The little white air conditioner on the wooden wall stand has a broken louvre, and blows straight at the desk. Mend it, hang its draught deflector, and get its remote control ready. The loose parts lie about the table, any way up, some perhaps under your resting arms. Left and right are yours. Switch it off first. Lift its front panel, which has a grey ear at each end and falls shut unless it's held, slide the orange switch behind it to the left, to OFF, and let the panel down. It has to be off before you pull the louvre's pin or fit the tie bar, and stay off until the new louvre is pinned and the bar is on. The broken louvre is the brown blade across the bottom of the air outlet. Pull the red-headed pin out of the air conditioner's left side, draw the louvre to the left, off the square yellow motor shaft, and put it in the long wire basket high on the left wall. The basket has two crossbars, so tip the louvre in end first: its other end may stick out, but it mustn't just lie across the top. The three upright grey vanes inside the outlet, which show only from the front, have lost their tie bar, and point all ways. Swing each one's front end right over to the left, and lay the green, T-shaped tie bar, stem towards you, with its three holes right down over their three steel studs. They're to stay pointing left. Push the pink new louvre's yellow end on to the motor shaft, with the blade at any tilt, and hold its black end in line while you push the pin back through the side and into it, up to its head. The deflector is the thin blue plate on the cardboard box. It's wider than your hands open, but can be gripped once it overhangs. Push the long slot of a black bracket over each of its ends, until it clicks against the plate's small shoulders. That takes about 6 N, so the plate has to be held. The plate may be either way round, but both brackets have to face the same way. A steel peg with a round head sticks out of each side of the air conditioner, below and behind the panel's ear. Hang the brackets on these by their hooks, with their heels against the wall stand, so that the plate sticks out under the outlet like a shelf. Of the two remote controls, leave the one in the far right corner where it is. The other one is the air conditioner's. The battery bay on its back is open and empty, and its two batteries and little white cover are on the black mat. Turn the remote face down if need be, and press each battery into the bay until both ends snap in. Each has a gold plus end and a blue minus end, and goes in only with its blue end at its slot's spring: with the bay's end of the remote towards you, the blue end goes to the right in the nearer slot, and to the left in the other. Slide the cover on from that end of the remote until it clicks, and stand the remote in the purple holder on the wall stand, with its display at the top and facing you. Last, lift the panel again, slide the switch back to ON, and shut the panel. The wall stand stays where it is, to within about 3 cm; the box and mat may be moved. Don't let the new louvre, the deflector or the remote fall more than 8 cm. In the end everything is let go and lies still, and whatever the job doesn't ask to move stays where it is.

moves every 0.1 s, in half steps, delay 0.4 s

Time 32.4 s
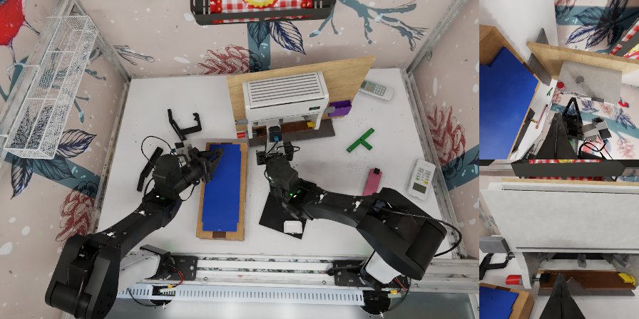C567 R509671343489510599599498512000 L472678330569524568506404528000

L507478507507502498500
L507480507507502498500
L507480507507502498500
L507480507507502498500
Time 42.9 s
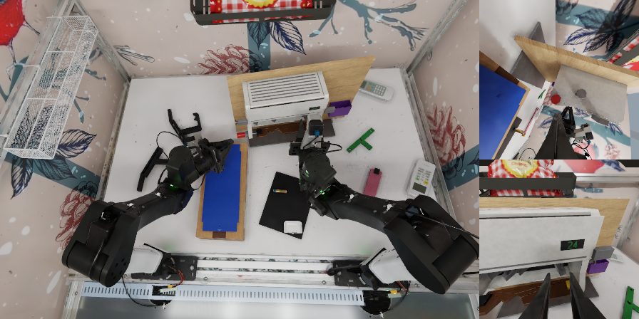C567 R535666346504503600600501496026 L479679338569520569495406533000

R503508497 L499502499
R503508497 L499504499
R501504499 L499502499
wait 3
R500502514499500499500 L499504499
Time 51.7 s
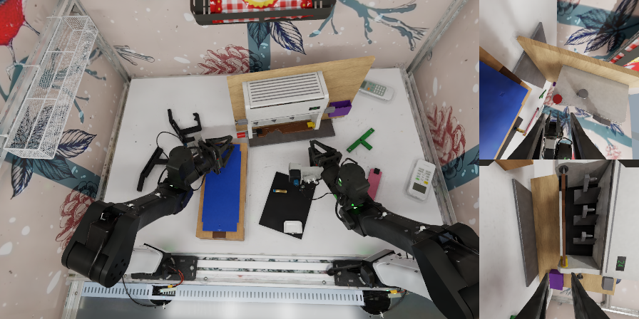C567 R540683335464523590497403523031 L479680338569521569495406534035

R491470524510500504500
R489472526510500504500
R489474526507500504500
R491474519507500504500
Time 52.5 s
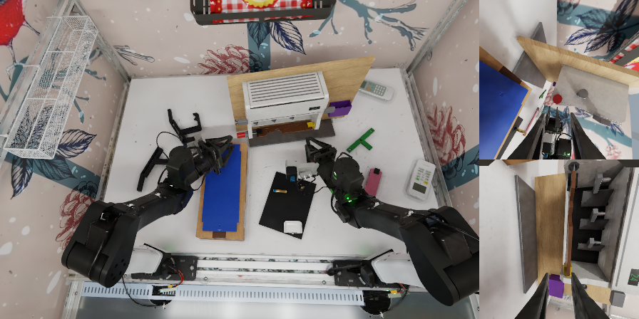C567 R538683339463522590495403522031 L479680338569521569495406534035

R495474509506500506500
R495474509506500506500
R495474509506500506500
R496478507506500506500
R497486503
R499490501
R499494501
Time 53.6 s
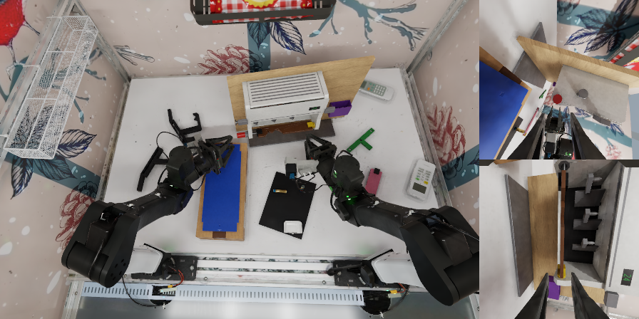C567 R537680340462519591497402520031 L479679338569521569495406534035

R497494500
R499494501
R499494501
R500496500
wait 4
R493500519 L514504514
R489500531 L528508526500500497500
R490502534 L529512528
R491512533 L528522526
R494518527 L520520522
R493518521 L516514521
R496514518 L516512518
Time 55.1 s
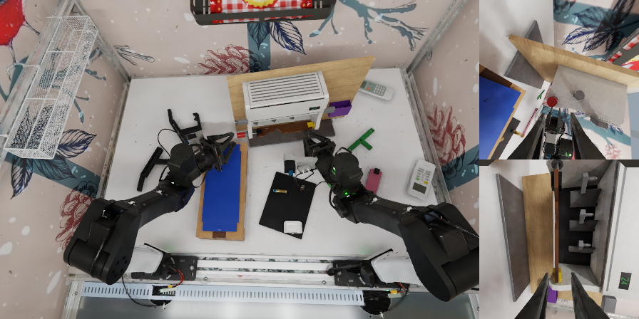C567 R535679344462517591498402518031 L482679341570520568495406533035

R498512517 L515514517
R498514517 L515514517
R496516518 L510514512
R496518518 L507514507
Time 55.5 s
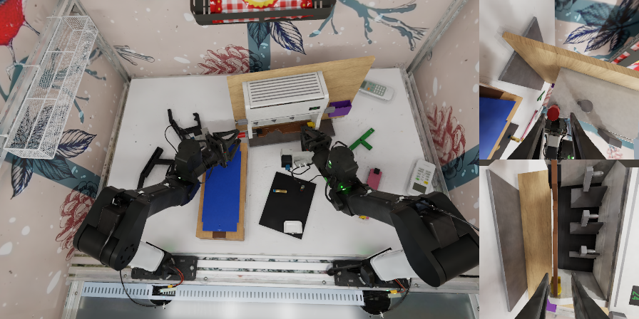C567 R534679347462518591498402518031 L485680344570520568495406533035

R496516518 L504514504
R500516511 L502514504
R502516504 L500516503
R503514503 L500516503
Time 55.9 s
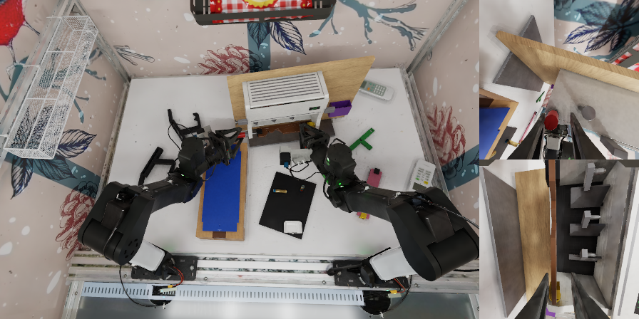C567 R533680349462517591498402518031 L486680345570520568495406533035

R503514503 L500516503
R503516503 L500518503
R503516503 L500518503
R503516503 L500516503
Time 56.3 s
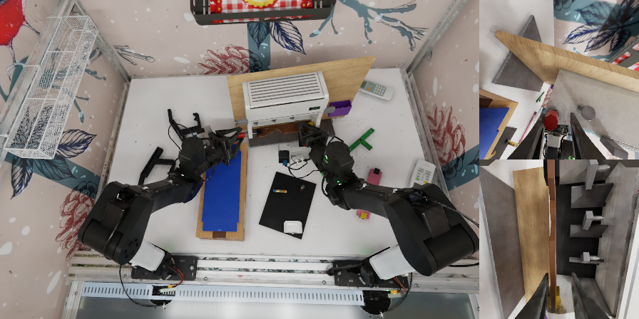C567 R533680350462517591498402518031 L486680345570520569495406532035

R503516503 L500510503
R503516503 L499510501
R503514503 L500510500
R503508503 L500510500
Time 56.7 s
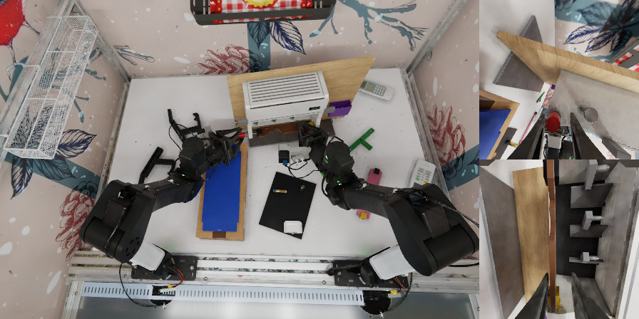C567 R533680350462517591498402518031 L486681346570520569495406533035

L499510501
L499510501
L500510500
L500512500
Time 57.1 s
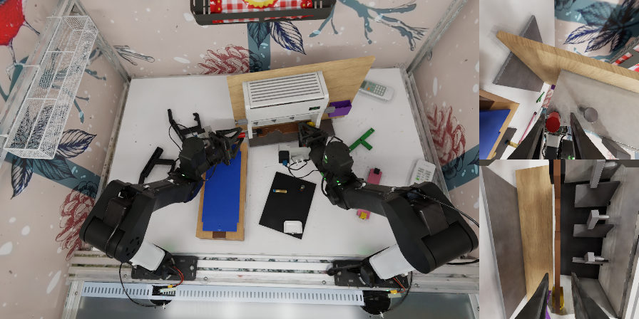C567 R533681351462518591498402519031 L486681346570520569495406533035

L500512500
L500512500
L500512500
L500512500
L500512500
L500510500
L500510500
L500508500
L500508500
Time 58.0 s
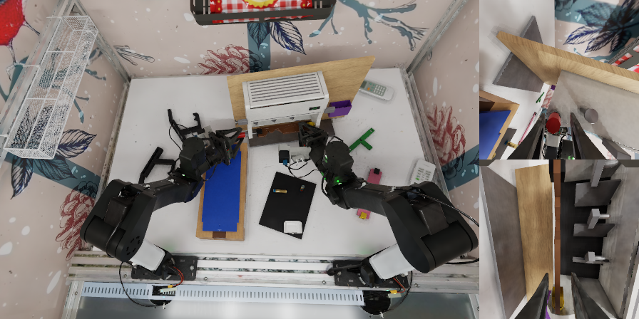C567 R533681351462518591498402519031 L486681346570520569494406533035

L500508500
L500506500
L500506500
L499506499
L499506499
L501506499
L501506499
L500506497
L501506499
L501506499
L501506499
L500506497
L500506497
L500506497
R500500500499502499495 L500506497499500501495
R500500500499502499495 L500506497499500501495
R500500500500502500490 L500506497499500501490
R500498497500502500490 L500506497499500501490
R499498499500500500490 L500506497499500501490
R499498499500500500491 L500506497499500501490
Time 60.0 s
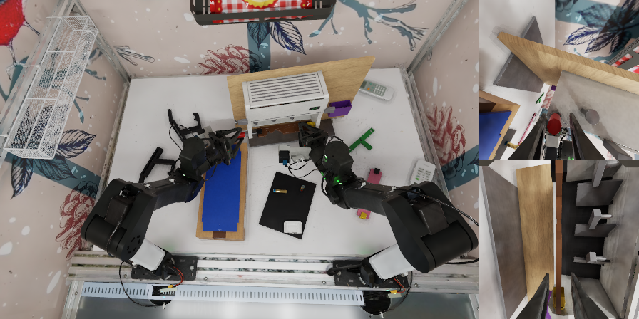C567 R533682351462519591497402520027 L486681346570520569494406533031

R499496499501500501492 L499502499500500500490
R499496499503502500494 L499500499500500500491
R500496497503502500495 L499500499500500500495
R501496499501502501495 L499500499500500500495
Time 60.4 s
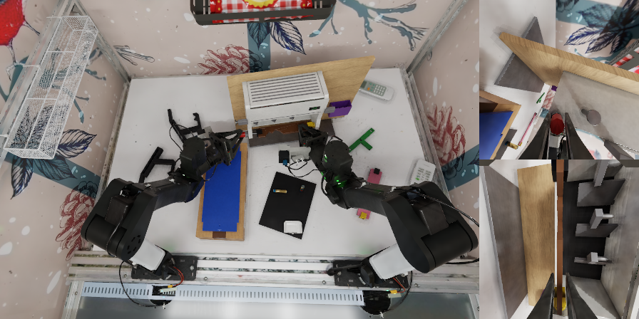C567 R533682351462520590497402520012 L486682346569521569495406534017

L499500499500500500495
L499500499500500500505
R499496499501500501505
hold
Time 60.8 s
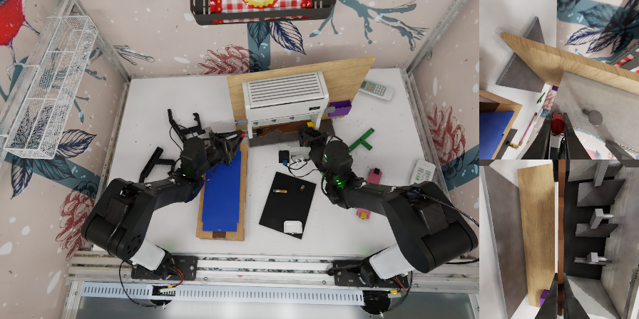C567 R533682351462520590497402520006 L486682346569521569495406534016

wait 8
L491502495
L483504492
L480504492
L479504491
L479504491
L479504491
L479504491497504503500
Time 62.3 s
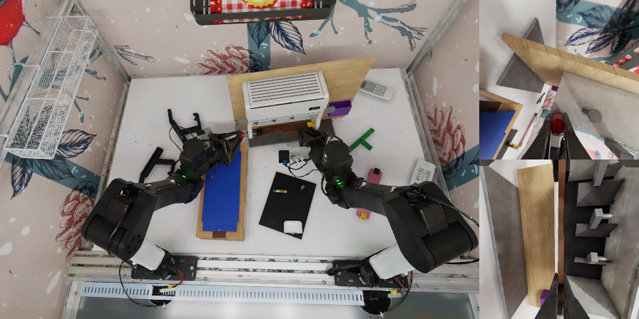C567 R533682351462520590498402520006 L485682346569520570494406533017

L479504491497506503500
L483504492497506503500
L484504490499506504500
L484504490
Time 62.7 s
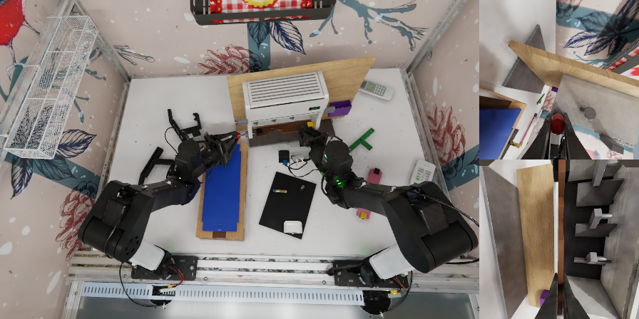C567 R533682351462519591498402520006 L482682345568520570493406533016

L484504490
L493500496
L500498500499504501500
hold
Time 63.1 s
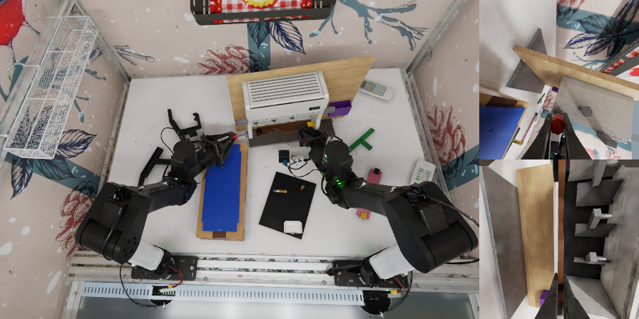C567 R533682351462519591498402520006 L479682345568520570494406533016

hold
hold
hold
R496504499499500499500 L503498500499504501519
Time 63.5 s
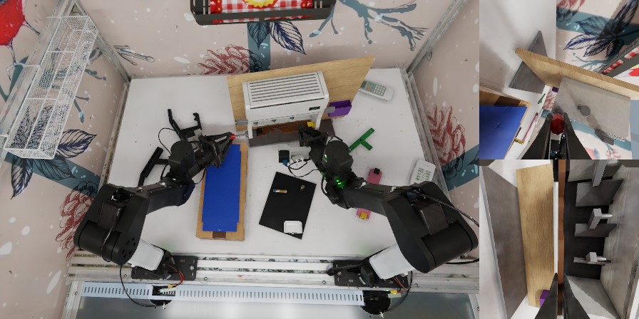C567 R533682351462519591498402520006 L478682345568520570494406533017

R489508497496500499500 L503498500499504501519
R491508497 L501498501500502500513
R487508499 L499490504
R486508500 L499488507
R483508500 L499488507
R480510501 L497488509
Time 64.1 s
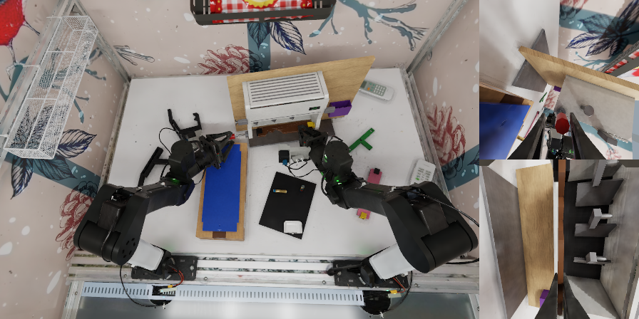C567 R532682351462519591498402520006 L479684344570522568495407536035

R480506501 L497488509
R483502500499498501500 L497488509
R484502499 L497488509
R484502499 L497488509
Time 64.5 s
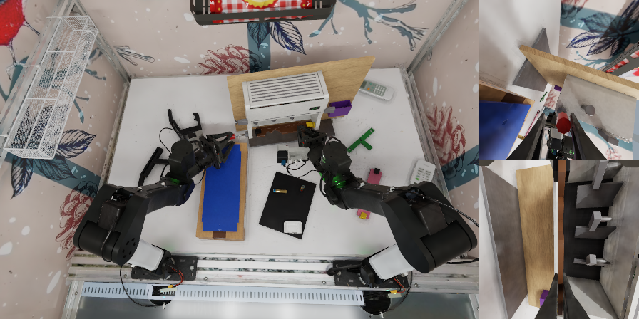C567 R532682351464519591498402520006 L479684344570522568495407536035

R484502499 L499488507
R483502500 L499488507
R483502500 L500490506
R484502499 L499490504
R484502499 L499490504
R484502499 L499490504
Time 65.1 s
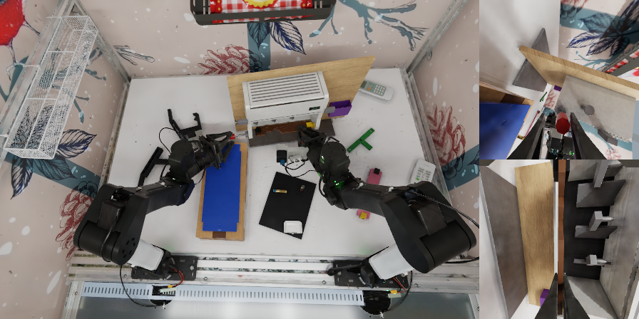C567 R532682351465519592498402520006 L479683344570522568495407535035

R484502499 L499492504
R484502499 L499490504
R484502499 L499492504
R496502504 L499492504
R503502508 L499492504
R504502507 L499490504
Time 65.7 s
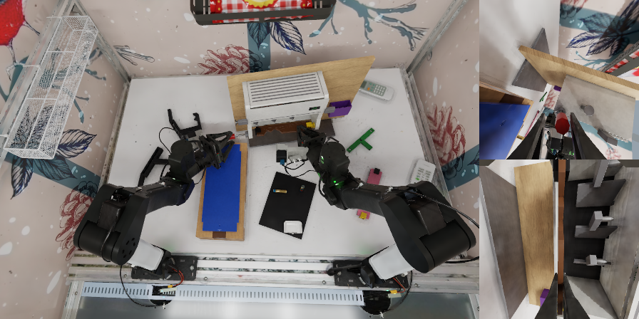C567 R530682350464519591498402520006 L479683344570522568495407535035

R503500506 L499490504
R503500506 L499492504
R503500506 L499492504
R503500506 L500492503
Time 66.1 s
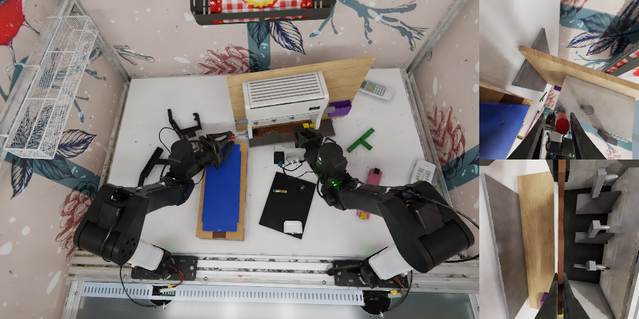C567 R530682350463519591498402520006 L479683344570522568495407535035

R503500506 L500492503
R503500506 L500492503
R503500506 L500492503
R503500503 L500492503
L500492503
L500492503
L500494503
L499496501
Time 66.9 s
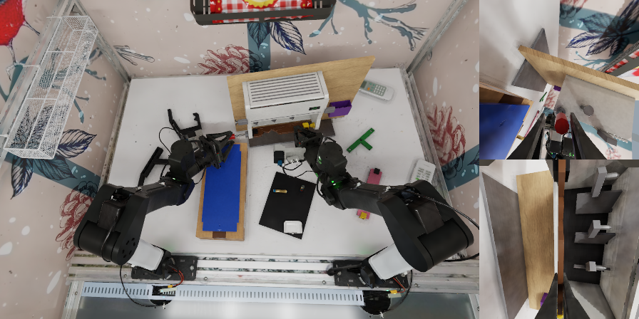C567 R530682351463519591498402520006 L479683344570522568495406535035

hold
hold
hold
R504502484497500497500 L480496478499500501506
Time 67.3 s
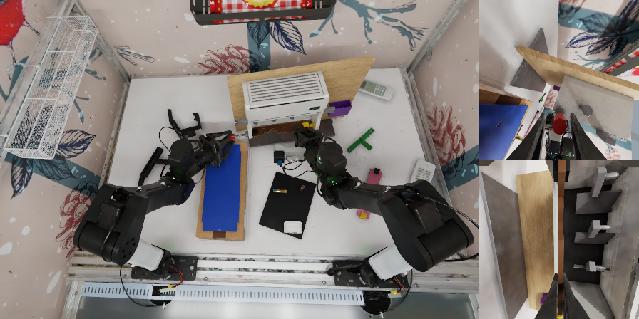C567 R530682351463519591498402520006 L479683344570521568495406534035

R506502467 L461494457497500503506
R509498453 L447496433492498503500
R513494443 L448510418483498506500
R512496453 L464528427479502508500
R502496455496502502500 L468542423471498511500
R495498453494502503500 L467554419465496514500
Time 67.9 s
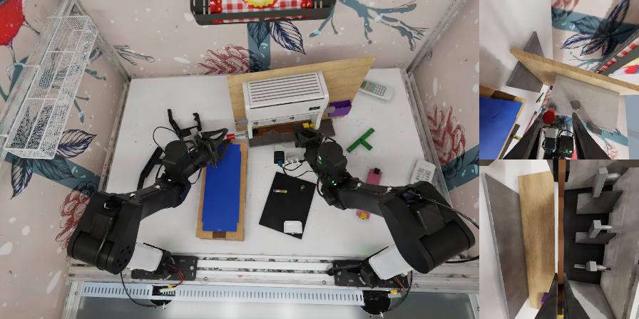C567 R530681347462520590498402521006 L472675340568516572493404529040

R492500451493502504500 L464562410461492515500
R471494455490498510500 L461558408458488515500
R458490466488500513500 L462564406452484518500
R451488473488500516500 L464572408450482518500
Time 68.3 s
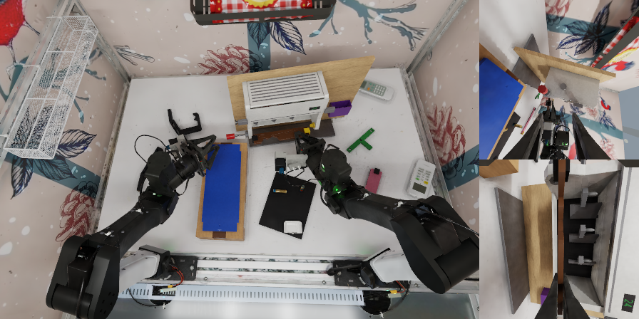C567 R529679342461519590498402520006 L467671331567518572494405530040

R441480480485500519500 L461572408447480521500
R437474485485502522500 L461566410444478524500
R436478486484502520500 L457550415447476524500
R436486483482502519500 L454524423454472525500
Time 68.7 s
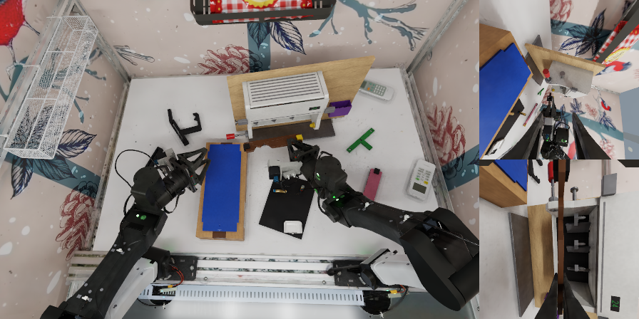C567 R520677335454522586502403525006 L462666318561523576495406533040

R440496485481502517500 L450518431457470528500
R440502485479502516500 L447510436460470531500
R443500487481504515500 L445494453468468533500
R446496487483504515500 L445482467475468537500
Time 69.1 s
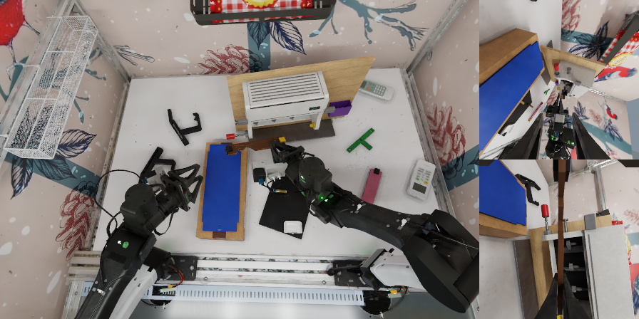C567 R506671332447521582511406531006 L458663306553536577498410543040

R456496491485504513500 L451484479478468537500
R463498492486504512500 L463480495486470544500
R464498494486506509500 L470476508491470550500
R476500496490506507500 L473488511494474544500
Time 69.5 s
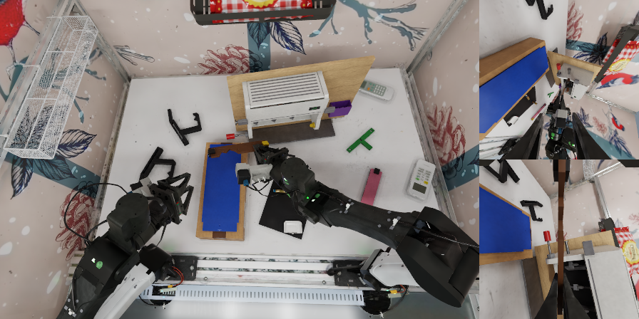C567 R494670329441523578517410540006 L454653297542545579502413549040

R479500496492506506500 L479496522501476542500
R484502499492506506500 L487506529505478541500
R483500500493506504500 L492520534502484535500
R486498500494506503500 L497534538499488530500
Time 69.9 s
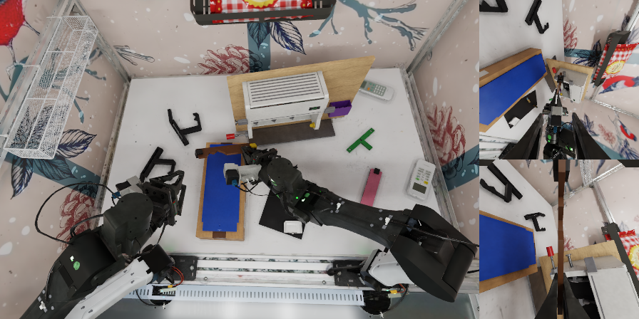C567 R487668327438524575521414546006 L454643297530551581512414549040

R492500500496506502500 L494542533498492523500
R500502503497506500500 L494544533496494518500
R504504504499508499500 L498546528495498517500
R506504506500508500500 L503544525493500516500
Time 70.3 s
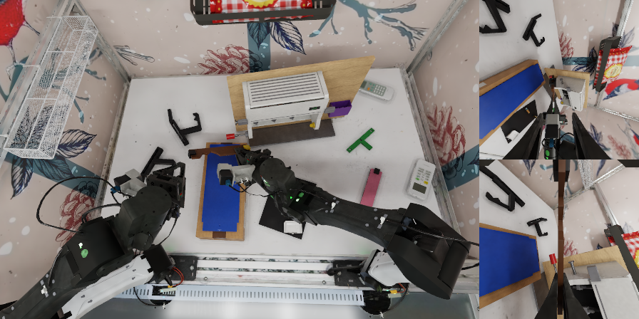C567 R483668326437526573523416549006 L454642302518550584518414547040

R503502506500508500500 L507544515492502514500
R503502506500506500500 L509544514490504513500
R503500506500506500500 L506548514489502512500
R504500504500506500500 L506548514489502512500
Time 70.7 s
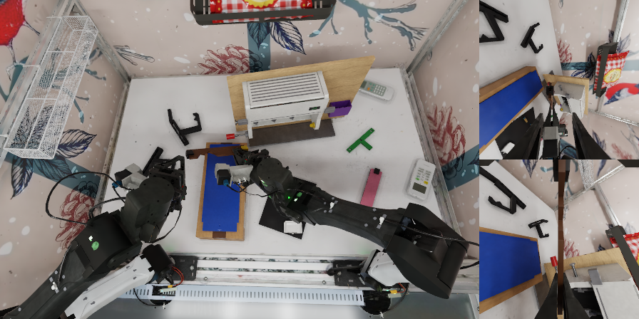C567 R483668325437526573523417550006 L452643306514548586519413546040

R506498506501506501500 L506544508489502512500
R506496506503506500500 L506536506490502510500
R506498506503506500500 L503534503490502510500
R506498506503506500500 L501536501490502510500
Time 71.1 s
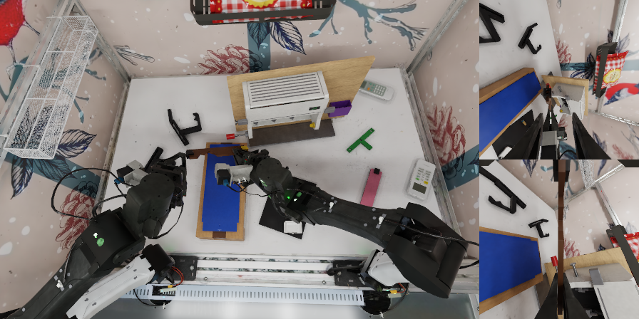C567 R483668326437527573523417551006 L453644308514548587519413545040

R506496506503506500500 L503536500490500510500
R506498506503506500500 L503538500489500512500
R506498506503506500500 L501538499489500512500
R506496506503506500500 L500538500489500512500
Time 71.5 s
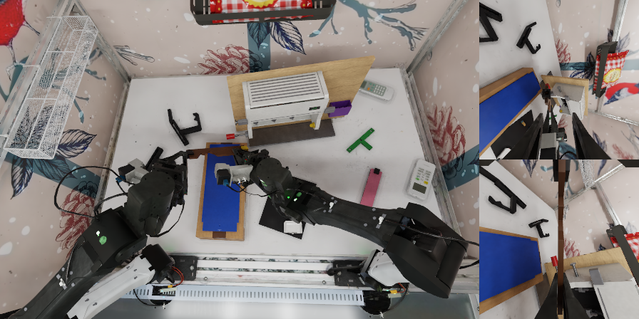C567 R483668326437527573523417551006 L453644308515547587519413544040

R506496506503506500500 L500538500489500512500
R506498506503506500500 L501538499489500512500
R506496506503506500500 L501538499489500512500
R506496506503506500500 L501538499489500512500
R506498506503506500500 L501538499489500512500
R506498506503506500500 L500538500489500512500
R506498506503506500500 L499536499490500510500
R506498506503506500500 L496530499492500509500
R506498506503506500500 L497520497493500507500
R504498504503506500500 L498518496494500506500
R504498504 L498518496494500506500
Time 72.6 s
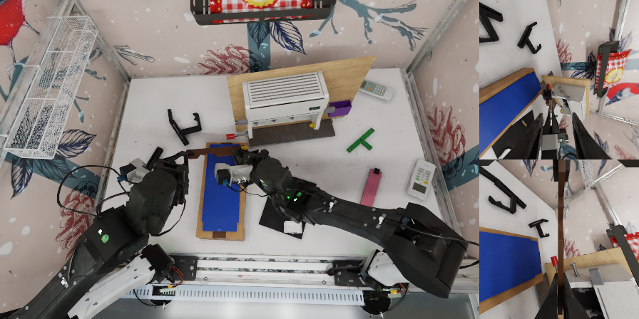C567 R483668326437527573523417551006 L454646309514549586521414546040

L497518497494500506500
L496518499494500506500
L497518497494500506500
L498518496494500506500
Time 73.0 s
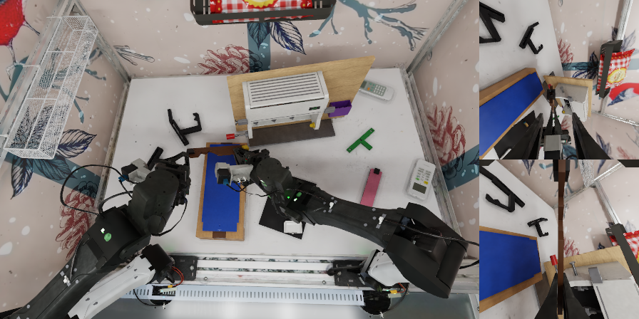C567 R483668326439527574524417550006 L454646309514549586521414546040

L498518496494500506500
L497518497494500506500
L496518499494500506500
L497518497494500506500
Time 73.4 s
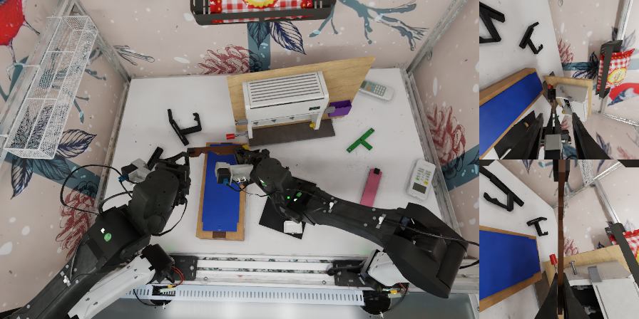C567 R483668326439527575524417550006 L454646309514549586521414546040

L498518496494500506500
L498518496494500506500
L497518497494500506500
L496518499494500506500
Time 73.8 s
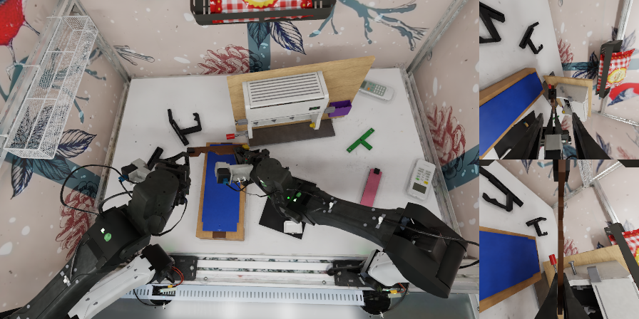C567 R483668326439526575525417549006 L454646309514549586521414546040

L498532514492500509500
L501542525492502512500
L504544528492502512500
L508538530493506507500
L509526528497506503500
L506518522
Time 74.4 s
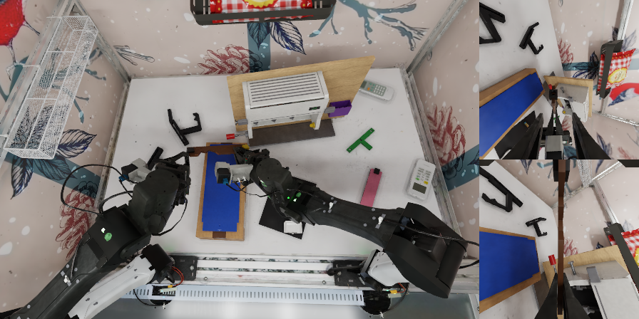C567 R483667326439526575525416549006 L453648310512551585523415548040

L510516521
L510512518
L508512518500504500500
L507514515
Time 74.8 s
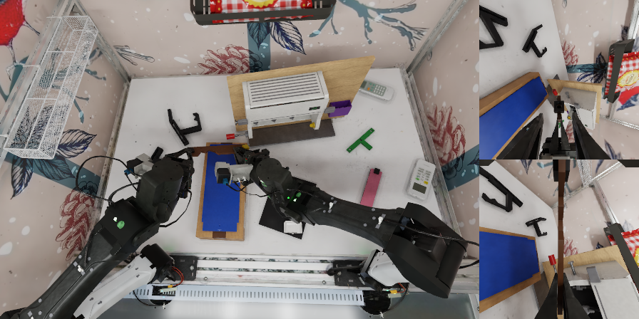C567 R483667326439526575525416549006 L453652315511553584525417549040

L506514517501504499500
L507514515
L504510510
L503510506499502501500
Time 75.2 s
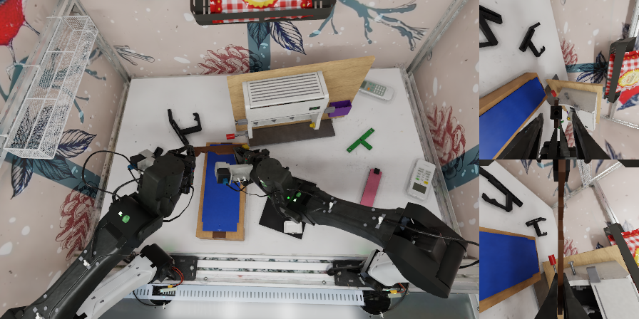C567 R483667326439526575525416549006 L454654317512553584526417549040

L501512501
L499514501
L499512501
L499512501
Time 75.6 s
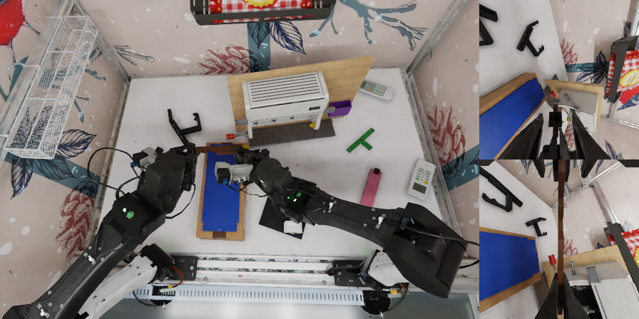C567 R483667326439526575525416549006 L455654319513552585526416548040

L500512500
L501512501
L500512500
L500512500
L500512500
L500512500
L500512500
L500510500
L501508501
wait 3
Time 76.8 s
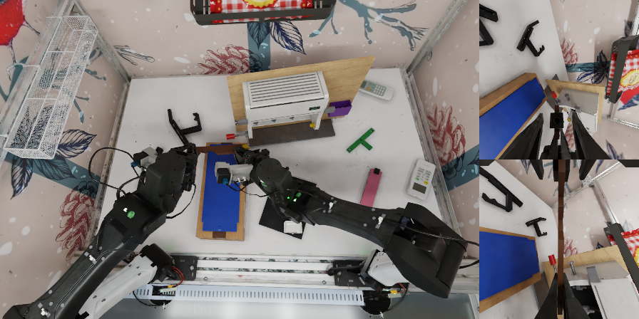C567 R483667326439526575525416549006 L455655319512553584526417549040

L500500500500500500494
L500500500500500500494
L500500500500500500488
L500500500500500500488
L499500501500500500488
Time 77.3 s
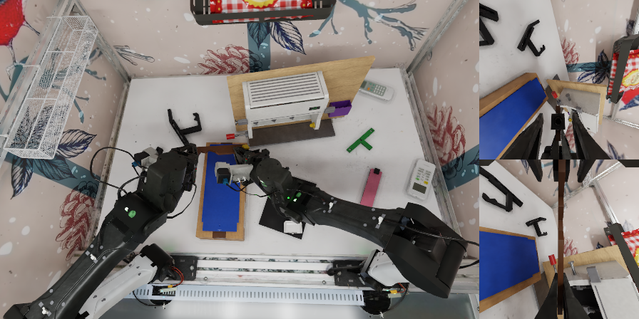C567 R483668326439526575525416549006 L455656319512553584527417549039

L500500500500500500488
L500500500500500500488
L500502500500500500490
L500502500499500501491
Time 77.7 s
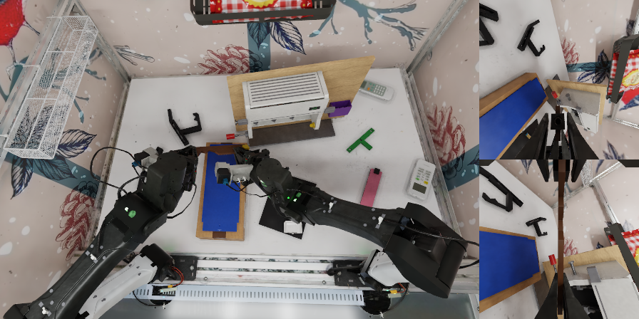C567 R483668326439526575525416549006 L455656319512553584527417549022

L500502500499500501494
L500502500499500501494
L500502500499500501504
hold
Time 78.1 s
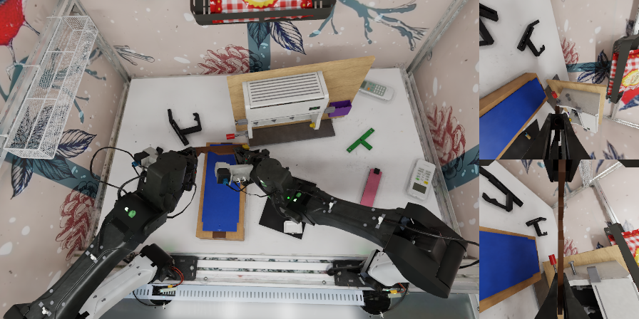C567 R483668326439526575525416549006 L455655319512553584527417549016

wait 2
R499500499500500500516
R500500500500500500516
R500500500500500500511
L497494497
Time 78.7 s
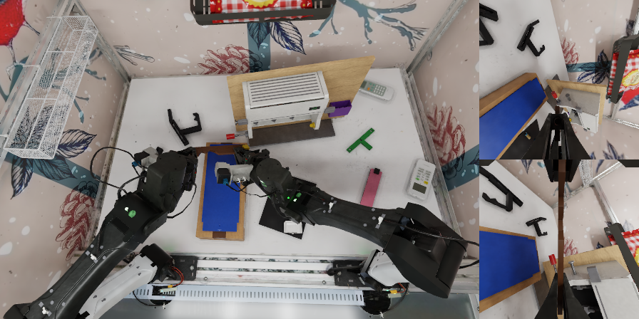C567 R483668326439526575525416549006 L455656319512553584527417549016

L499492499
L499492499
L499492499
L499492499
